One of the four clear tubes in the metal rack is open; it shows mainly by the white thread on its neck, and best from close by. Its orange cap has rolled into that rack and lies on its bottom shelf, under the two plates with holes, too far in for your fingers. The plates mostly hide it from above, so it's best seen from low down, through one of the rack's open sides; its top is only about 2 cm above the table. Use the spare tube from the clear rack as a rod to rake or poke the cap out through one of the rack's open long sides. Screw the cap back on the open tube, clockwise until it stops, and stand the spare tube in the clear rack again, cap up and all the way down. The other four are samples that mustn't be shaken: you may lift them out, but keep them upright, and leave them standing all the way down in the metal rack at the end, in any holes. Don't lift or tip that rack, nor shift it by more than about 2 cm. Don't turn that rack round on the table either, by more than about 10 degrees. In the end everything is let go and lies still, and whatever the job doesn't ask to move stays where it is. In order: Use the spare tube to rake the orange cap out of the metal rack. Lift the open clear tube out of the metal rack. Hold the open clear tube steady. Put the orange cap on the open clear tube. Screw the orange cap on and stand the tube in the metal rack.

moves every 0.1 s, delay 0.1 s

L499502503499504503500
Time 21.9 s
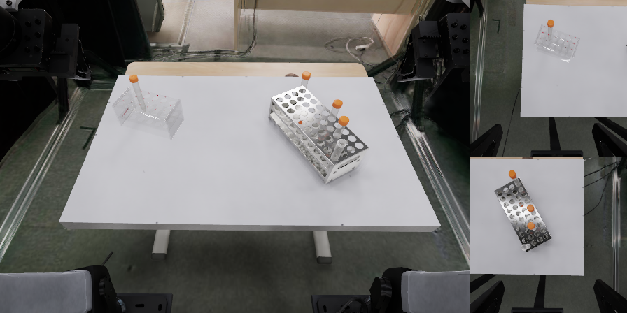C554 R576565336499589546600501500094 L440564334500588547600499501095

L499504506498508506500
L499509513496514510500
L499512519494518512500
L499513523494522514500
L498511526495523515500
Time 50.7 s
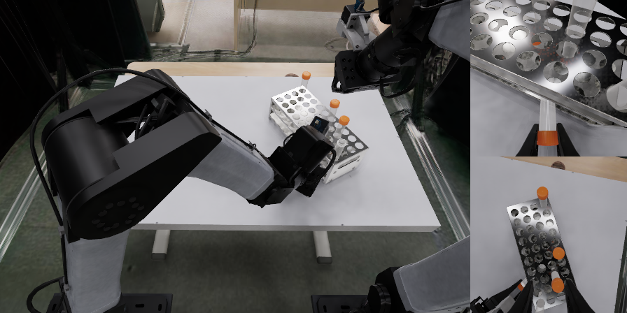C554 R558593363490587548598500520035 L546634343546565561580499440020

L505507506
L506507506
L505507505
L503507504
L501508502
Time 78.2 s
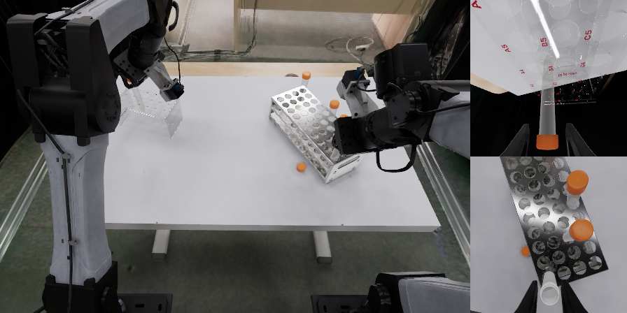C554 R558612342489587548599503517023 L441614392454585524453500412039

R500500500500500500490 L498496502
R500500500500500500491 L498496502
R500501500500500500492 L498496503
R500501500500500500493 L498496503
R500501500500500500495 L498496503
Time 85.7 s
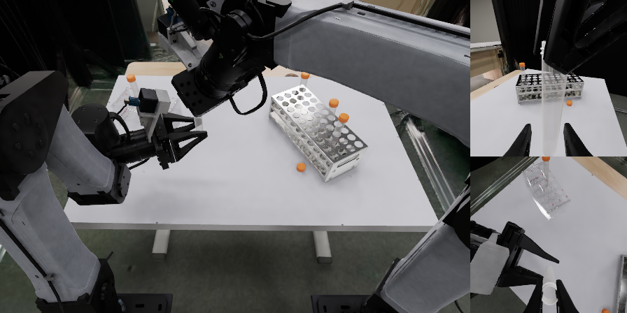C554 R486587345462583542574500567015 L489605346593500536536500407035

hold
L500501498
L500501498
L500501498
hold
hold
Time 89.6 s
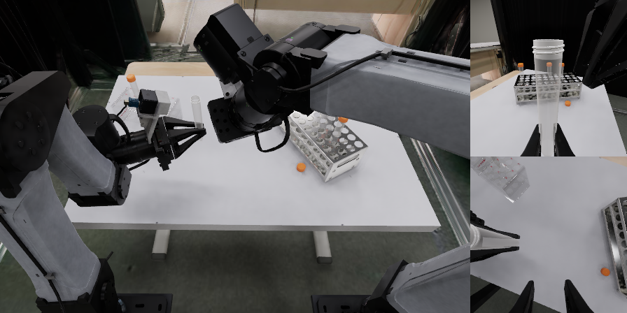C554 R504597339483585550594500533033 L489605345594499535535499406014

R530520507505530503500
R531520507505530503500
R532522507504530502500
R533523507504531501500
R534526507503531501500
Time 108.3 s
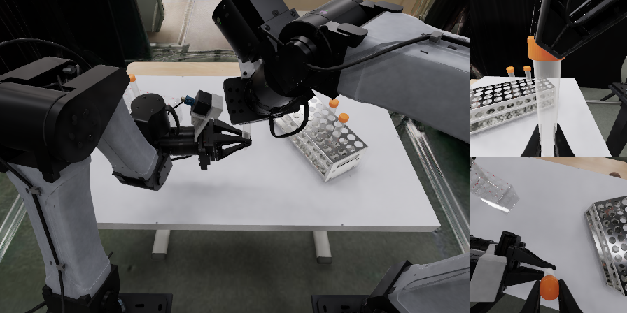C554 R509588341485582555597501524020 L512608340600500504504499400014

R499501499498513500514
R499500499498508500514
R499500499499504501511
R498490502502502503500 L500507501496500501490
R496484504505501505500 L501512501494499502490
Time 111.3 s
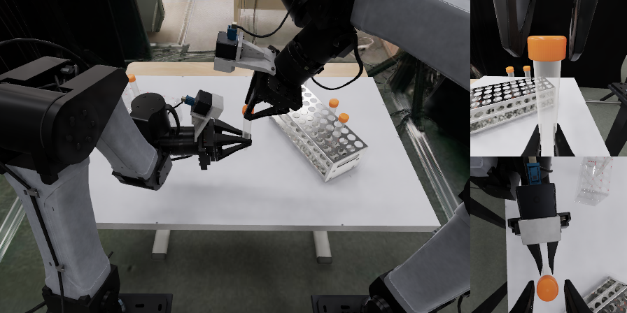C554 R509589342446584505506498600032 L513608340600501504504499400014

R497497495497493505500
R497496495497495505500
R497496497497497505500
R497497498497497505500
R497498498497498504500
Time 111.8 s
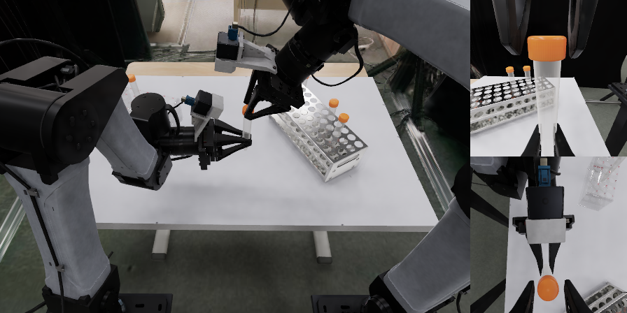C554 R509588341445583502502498600032 L513608340600501504504499400014

R497499498498499503500
R498499498
hold
hold
hold
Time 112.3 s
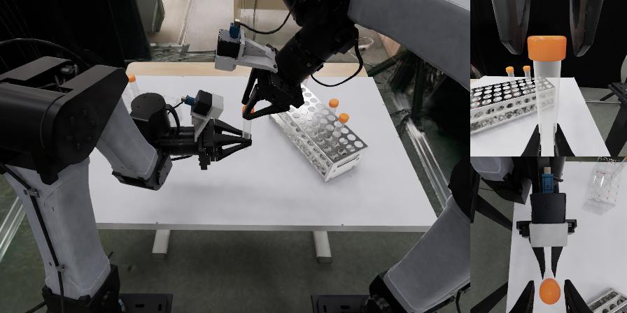C554 R508588340442582500500501600032 L513608340600501504504499400014

hold
R501500500500500500492
R501500500500500500492
R501500500500500500484
R500500500500500500484
R500500499500500500487
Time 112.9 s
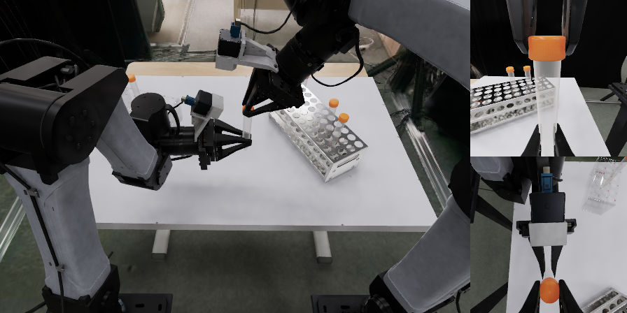C554 R509588340442581500501501600020 L513608340600501504504499400014

R500500500500500499488
R500500500500500499492
R500500500500500500492
R500500503501508500492
R499500507501516500490
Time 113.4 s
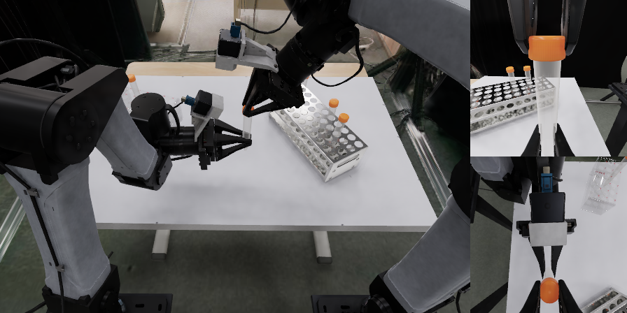C554 R509588340442581500501501600020 L513608340600501504504499400014

R500500507500524500490
R502499509500528499490 L500498501
R502499508501530499490 L500498501
R502499508501531499490 L500498501
R503499508500532499490 L500498501
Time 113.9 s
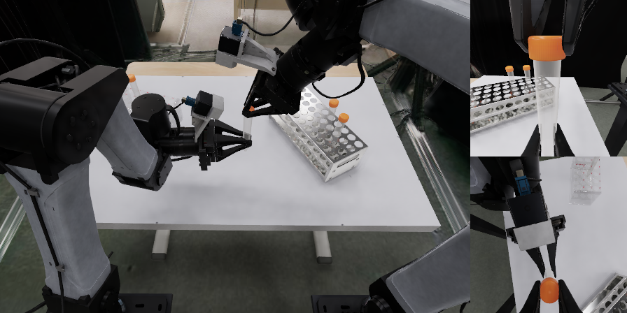C554 R509588340443581514527502596020 L513608339600501502502498400014

R503499510500535499490 L500498504
R503499512500536500490 L499498505
R504499512500537501490 L500498506501497500490
R505499513499538501490 L500498506501497500490
R506499512499539502490 L500498506501497500490
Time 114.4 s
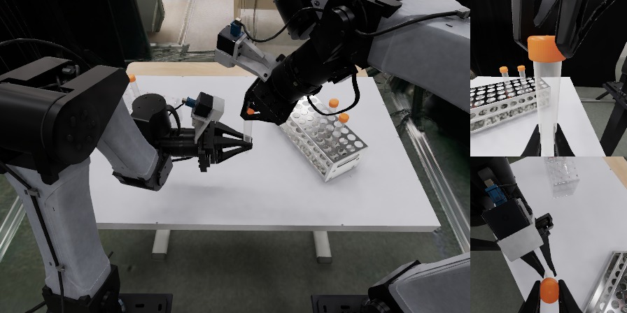C554 R509588339451582529552501585020 L513608338600501500500498400014

R507499511499539502490 L500498506501497500490
R507499510500540502490 L500498506
R507499508500539502490 L500498504
R507499506500538502490 L500498503
R508499506500538503490 L500498502
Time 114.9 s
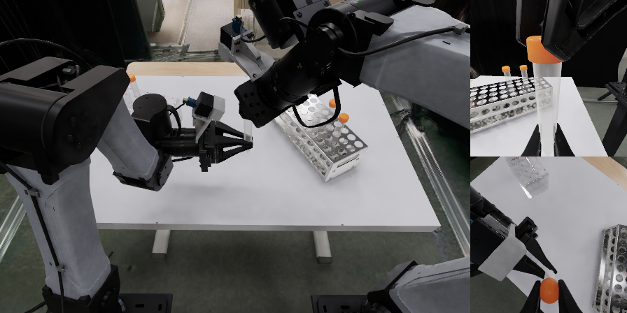C554 R509588340466584543578500563019 L513608339600501502502498400014

R508499505500539504490 L500498502
R508500504500539504490 L499498502
R507500503500538503490 L499498502
R507501502499537502490
R507501501499537502490
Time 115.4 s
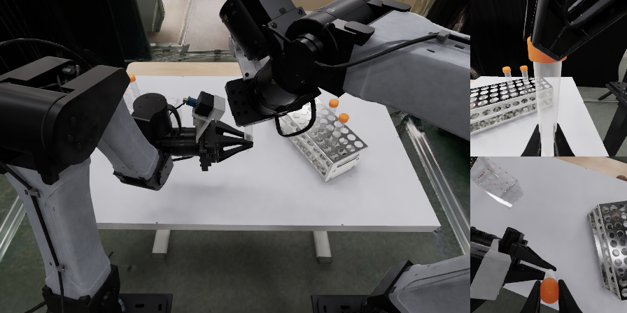C554 R510588341482583553595500532019 L513608339600501502502499400014

R507501501499537503490
R506501500500537503490
R505501500500533503490
R503501499501528502490
R501498499501519502490
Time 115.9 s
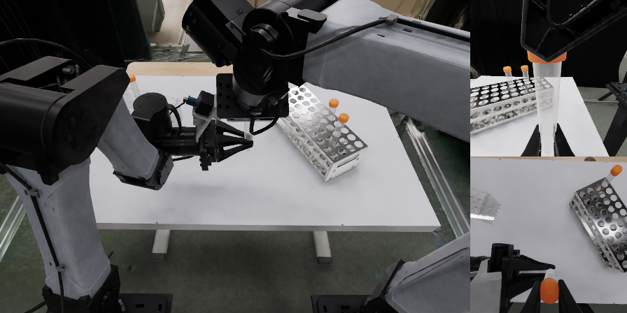C554 R510588342501584555600499499019 L513608340600501503503498400014

R499495499501513502490
R500496499501509503490
R499497500501508503490
R499498500502507503490
R499497500502507503490
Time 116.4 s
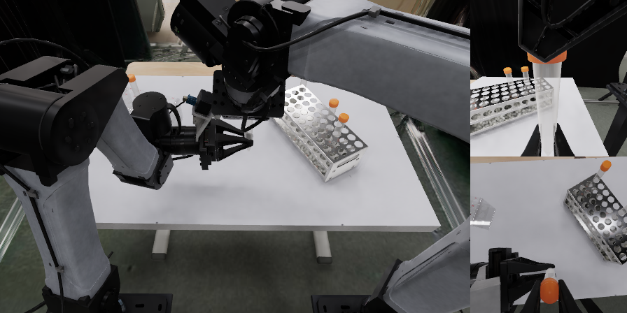C554 R510587342505584554600499492019 L513607340600501502502499400014

R499497500502507503490
R499497500502507503490
R499498501502506503490
R499498501502505502490 L500502500
R499499501501503502490 L500503500
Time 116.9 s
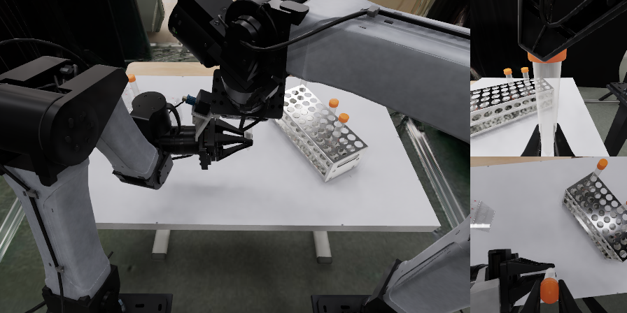C554 R510587341507583555599500487019 L513607340600501502502500400014

L500503500
L500503500
L500503500
L500503500
L500503500
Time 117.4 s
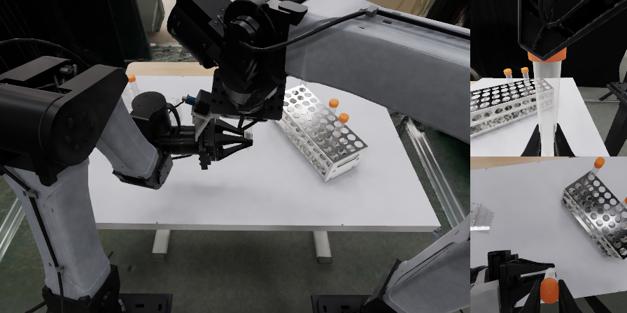C554 R510587341507583555599501485019 L513607340600501502502500400014

L500503500
L500502500
L501502500
L501502500498500500527
L500502500498500500527
L501502498499501500521
R500499501501497498490 L502500491499505500500
R500499501501497498490 L503499489500506500500
R500499501501497498490 L503499489500506500500
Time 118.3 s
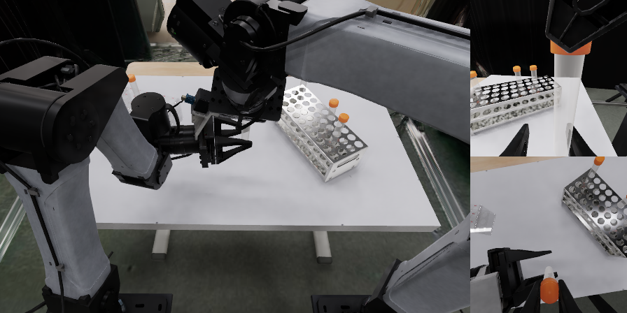C554 R510587341507583555599503483019 L512608343600501508508500400040

R501499501500498498490 L503499490500506500500
R501500500 L502499491500505500500
L501499494500503500500
L492506493497503501500
L482514492494503503500
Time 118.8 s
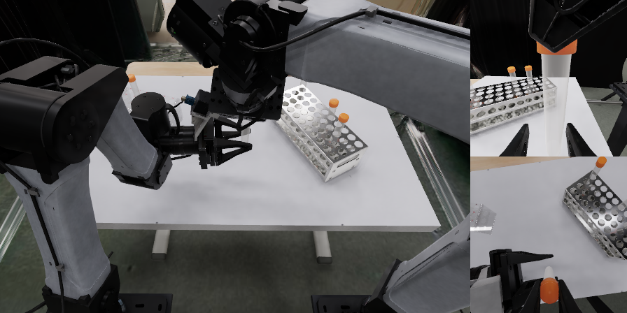C554 R509587341506583555599502485019 L512608341600501504504499400040

R506499501501499499490 L471514486492503506500
R511499501502499500490 L461511482491501509500
R512499501 L467505481493501508500
R526500500503499500490 L471497481495503512500
R538499501504500501490 L471491482496503517500
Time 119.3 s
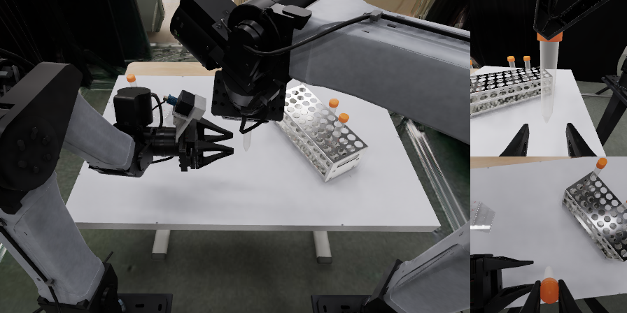C554 R511588341506583556599501488019 L503609339600508503503495400040

R534499500504500501490 L474487482497503516500
R534497500504499502490 L475479489501502515500
R533499501504498502490 L477476496504500514500
R532503499502499501490 L481479497504500512500
R535502500503499501490 L487489492501500508500
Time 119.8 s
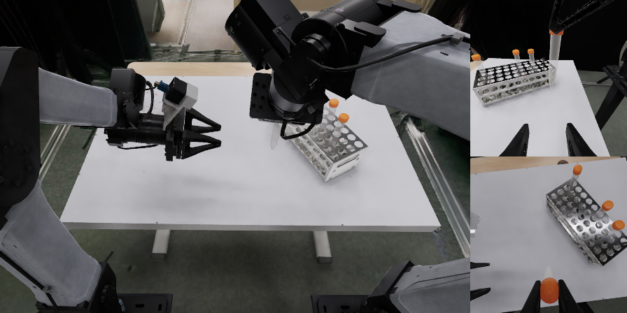C554 R526588341507581558599501487019 L497604342598520504504500400040

R535501499504498502490 L494501486497501505500
R532503499503498502490 L497505488496501503500
R534501499503498501490 L497503493497500502500
R532501500504497502490 L497501495
R527504500503497501490 L497501497
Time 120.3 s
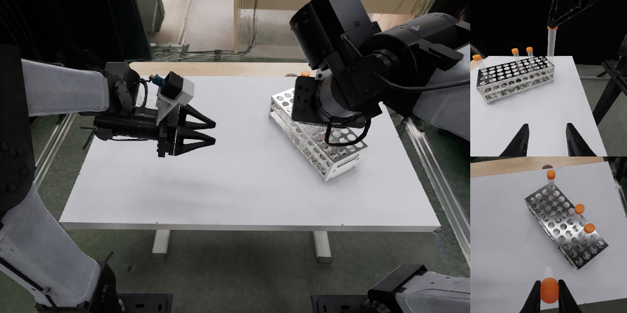C554 R542588340507579561599502486019 L495603340597524503503501400040

R525503499503497501490 L497500498
R520501500503497502490 L498499499
R520502500502498502490
R516501500502498502490
R511503501502498502490
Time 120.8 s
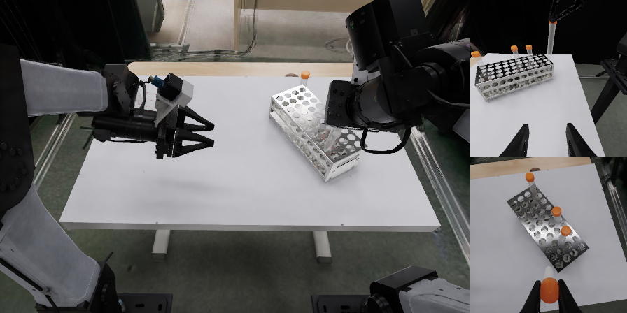C554 R553588340508578562599502485019 L494603339597525503503499400040

R509504501
R508505501501500502490
R507504501
R507503501
R506503501
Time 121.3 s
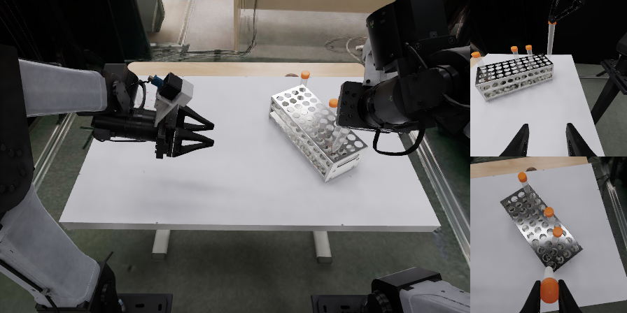C554 R557589340508578562599502485019 L494603339597525503503499400040

R505504501501501501490
R503506502500501501490
R502506502
R502506502
R502506501
R502505501
R502505501
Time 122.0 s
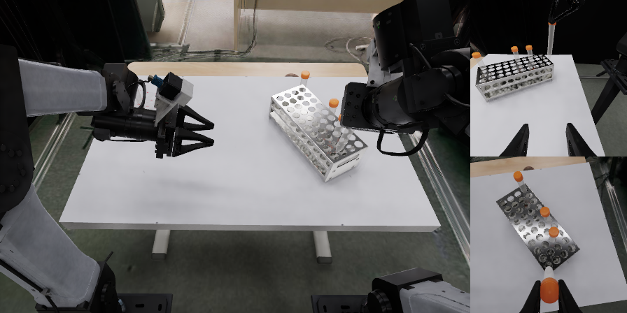C554 R558590340508579561599502485019 L494603339597525503503500400040

R500504501
hold
hold
hold
hold
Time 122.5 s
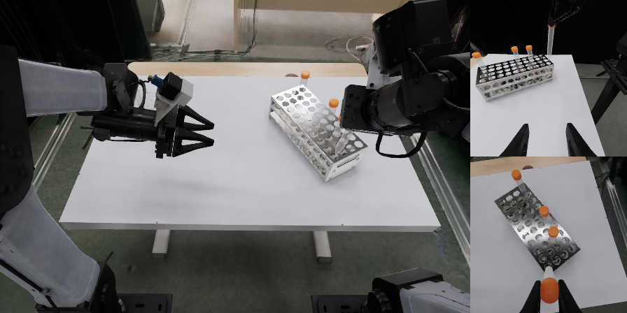C554 R559591340508579561599502484019 L494603339597525503503500400040

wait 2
R500500500
R500501501499501500490
R500504502498501500490
R500506504497501500490
R500511506495501499490
R500513507494501499490
R499514508495501499490
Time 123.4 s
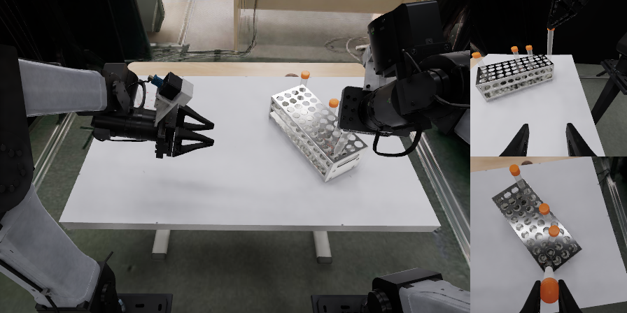C554 R558594341508581558599501484019 L494603339597525503503500400040

R499513508496500499490
R499514506
R499517504500500500490
R500521502
R500520502
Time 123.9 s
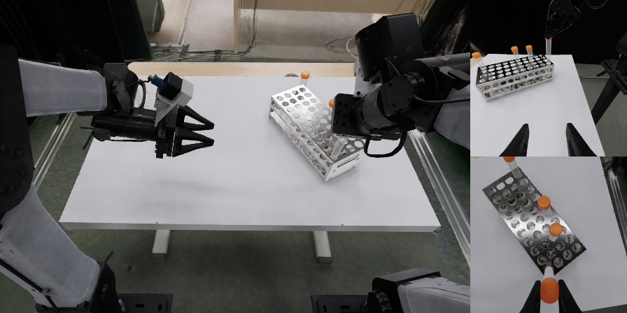C554 R558601342509583555599500484019 L494603339597525503503500400040

R500514503
R500509503
R500507503
R500507503
R500508502
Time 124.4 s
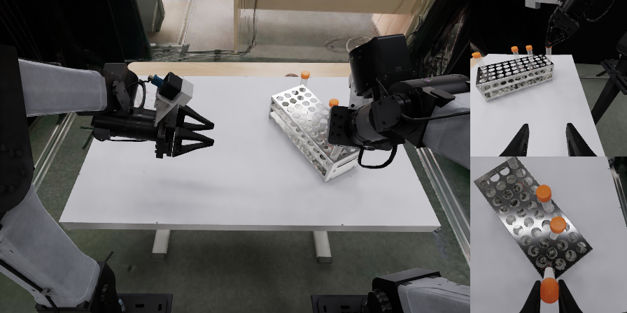C554 R558606342509583555599500484019 L494603339597525503503500400040

R500509501
R500508501
R500508501
R500506501
R500504501
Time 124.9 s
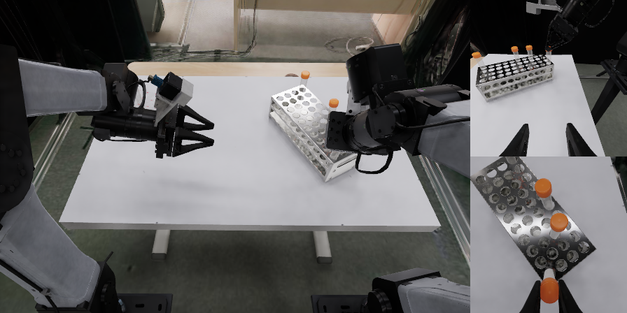C554 R558609342509583556599500484019 L494603339597525503503500400040

R500502501
hold
hold
R500502500
hold
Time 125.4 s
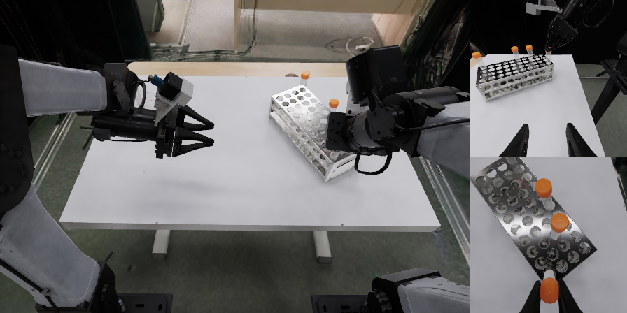C554 R558609342509582556599500484019 L494603339597525503503500400040

hold
hold
hold
hold
R500500500500500500514
R500500500500500500513
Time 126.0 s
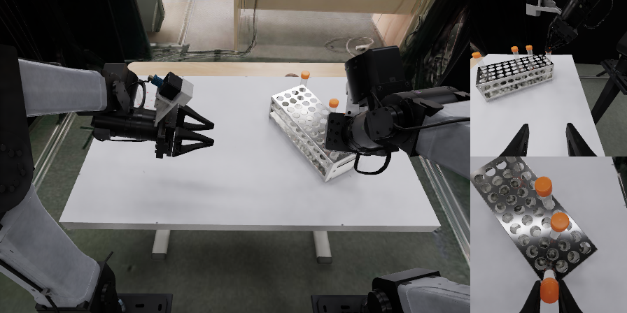C554 R558610342509583555599500484020 L494603339597525503503500400040

R500500500500500500510
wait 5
R501496494498501499500
R501492488496501499500
R501478481496501499500
R500462477
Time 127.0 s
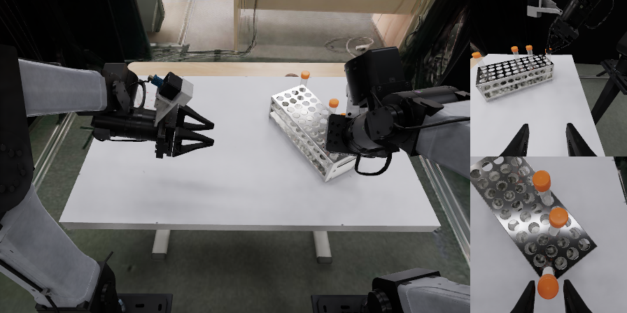C554 R558610341509584553599499484031 L494603339597525503503500400040

R498452481502500499500
R497453484503500500500
R499472488
R501488490
R502497491
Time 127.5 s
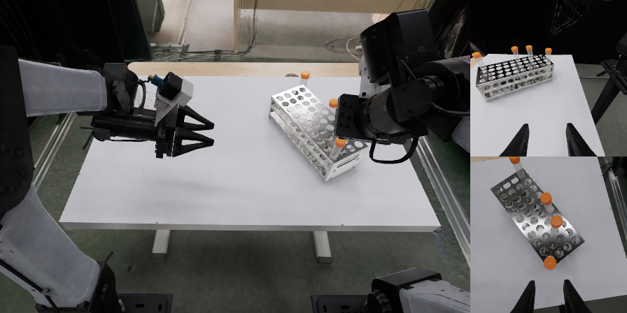C554 R557595338508582556599502484031 L494603339597525503503500400040

R501496493
R501495495
R500494496
R500494498
R500494499
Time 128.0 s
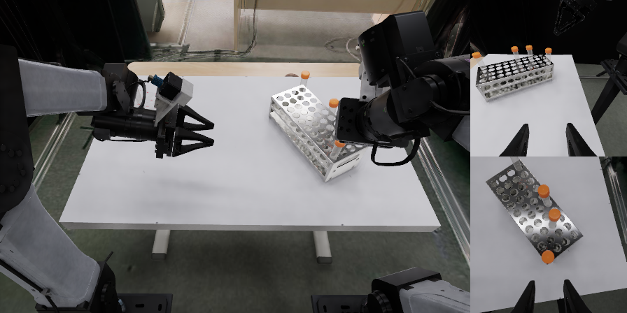C554 R557596336509584554599500484031 L494603339597525503503500400040

R501496500
R500498500
hold
hold
hold
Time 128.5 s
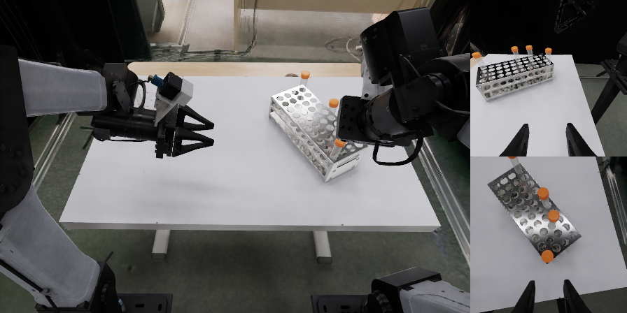C554 R557594335509583555599500483031 L494603339597525503503500400040

hold
hold
hold
hold
hold
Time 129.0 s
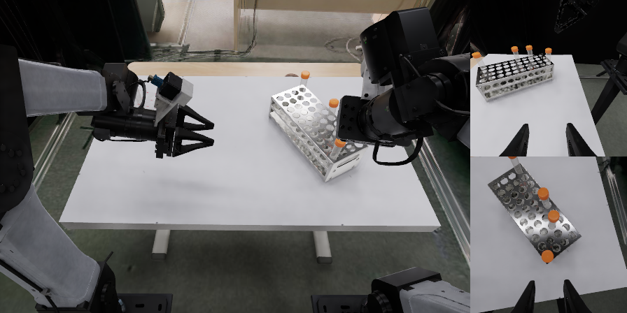C554 R557594335509583555599500483031 L494603339597525503503500400040

hold
hold
hold
hold
hold
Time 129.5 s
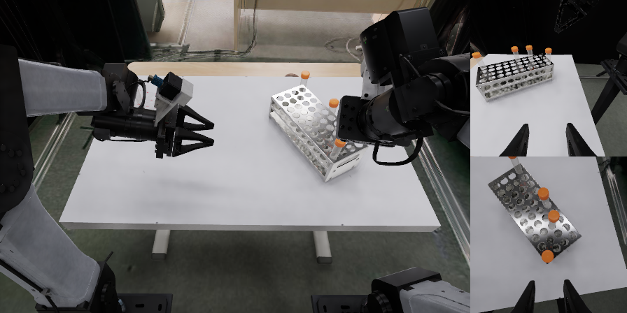C554 R557594335509583555599500483031 L494603339597525503503500400040

done
